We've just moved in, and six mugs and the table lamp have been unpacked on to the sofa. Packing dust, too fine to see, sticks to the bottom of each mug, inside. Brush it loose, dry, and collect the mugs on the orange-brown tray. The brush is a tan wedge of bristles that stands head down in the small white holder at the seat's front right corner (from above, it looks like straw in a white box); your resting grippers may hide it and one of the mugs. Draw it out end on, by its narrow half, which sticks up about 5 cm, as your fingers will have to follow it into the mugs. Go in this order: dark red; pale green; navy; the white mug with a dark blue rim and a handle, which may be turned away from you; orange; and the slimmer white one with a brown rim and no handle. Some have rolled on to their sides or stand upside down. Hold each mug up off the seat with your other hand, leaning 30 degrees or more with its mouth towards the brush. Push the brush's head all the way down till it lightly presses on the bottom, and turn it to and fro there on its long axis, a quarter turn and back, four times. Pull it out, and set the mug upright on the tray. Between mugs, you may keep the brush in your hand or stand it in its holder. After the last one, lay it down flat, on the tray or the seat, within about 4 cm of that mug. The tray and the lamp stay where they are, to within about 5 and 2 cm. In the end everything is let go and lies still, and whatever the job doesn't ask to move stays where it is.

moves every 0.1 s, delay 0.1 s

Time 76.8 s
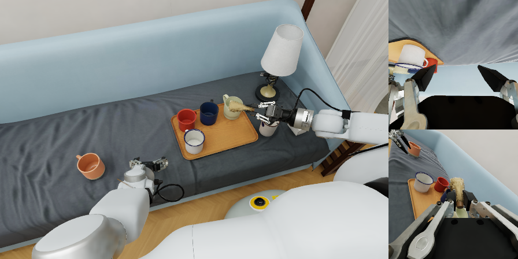C557 R547686394412523542523445580019e692641330 L449714351491570571401499488097e461591246

L434497476499482501500
L434498475500481501500
L434498476500481501500
L435499476500482502500
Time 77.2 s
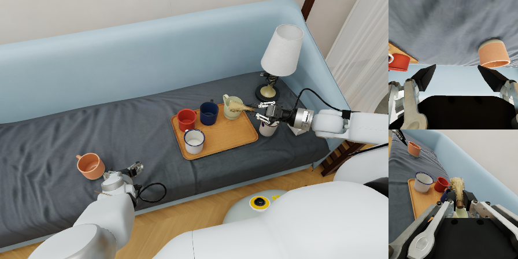C557 R547686394412523542523445580019e692641330 L424713342472570566407499462097e461589243

L438499479501483502500
L442500481502484502500
L459507494502488501500e501515508
L472514505501492501500e501521514
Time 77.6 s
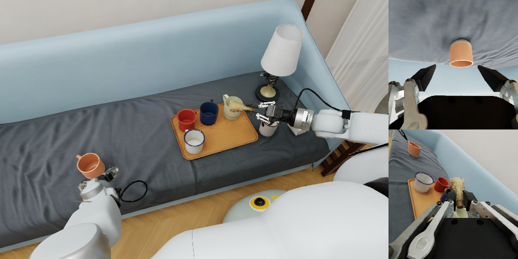C557 R547686394412523542523445580019e692641330 L402713335457568560418498443097e462592245

L489512507500496500500
L496505502
L498500498
hold
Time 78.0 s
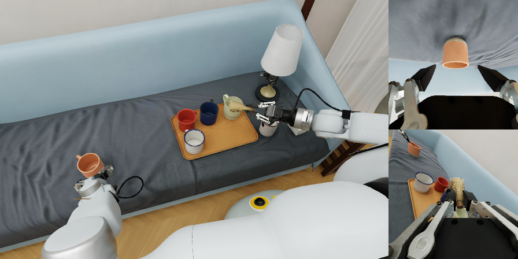C557 R547686394412523542523445580019e692641330 L399716338455567558420498440097e462596248

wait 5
L495509507
L490517513
L486524520
L481527522
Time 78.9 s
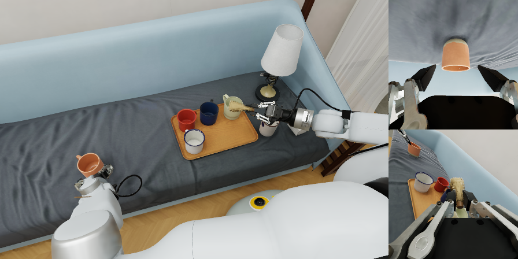C557 R547686394412523542523445580019e692641330 L397721341455568558420499440097e462600253

L480526522
L480524520
L482518514
L485513510
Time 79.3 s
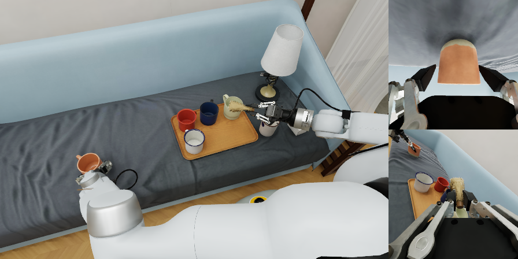C557 R547686394412523542523445580019e692641330 L391732350456568558420499441097e467613266

L490506504500500501460
L495501501500500501460
L498499500500500501460
L499499500500500500460
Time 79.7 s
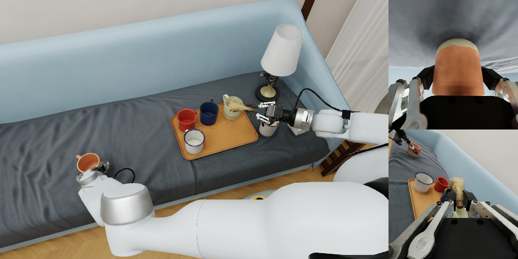C557 R547686394412523542523445580019e692641330 L389734351455568558420498440088e469618270

L499499500500500500460
L499499500500500500460
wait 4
L500479501500501501490
L500459501
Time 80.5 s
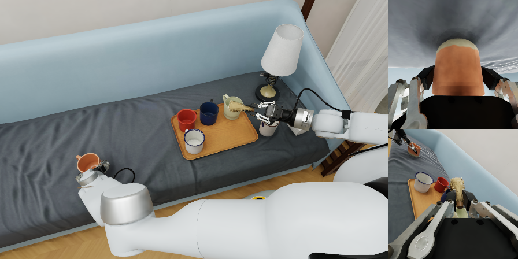C557 R547686394412523542523445580019e692641330 L389733351455569558419497441088e467614268

L516450511501506506490
L538456522501512510490
L566474532500516510490
L573482536500517511490
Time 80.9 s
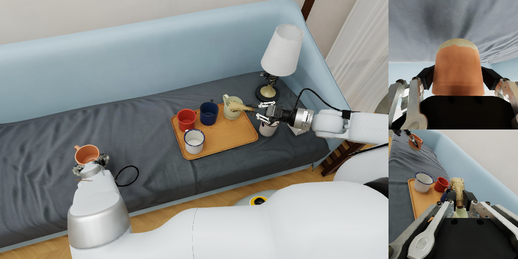C557 R547686394412523542523445580019e692641330 L398716355453563562414485451088e462602260

L573485535500516512490
L572486533501515513490
L571486533501514513490e501505502
L572487533500514513490e502509505
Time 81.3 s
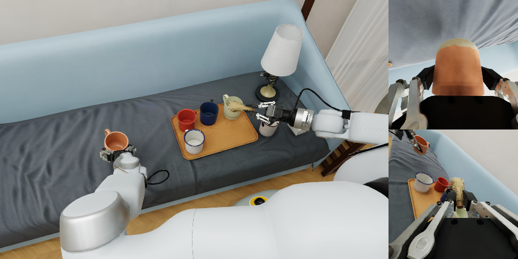C557 R547686394412523542523445580019e692641330 L421711366455555570411468468088e462599259

L572486534501514513490
L572487533501513514490
L571488532500512515490
L572487533500513515490
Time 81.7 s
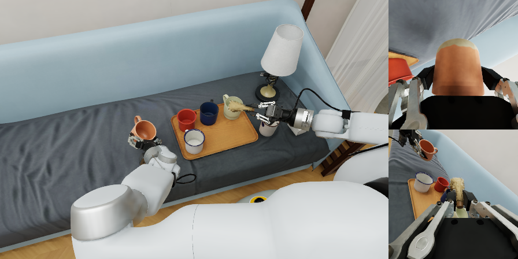C557 R547686394412523542523445580019e692641330 L450706379457546578417446486088e464604265

L571486533501513515490
L570487532501512515490e512522526
L571487532501511516490e515525528
L570487531502510516490
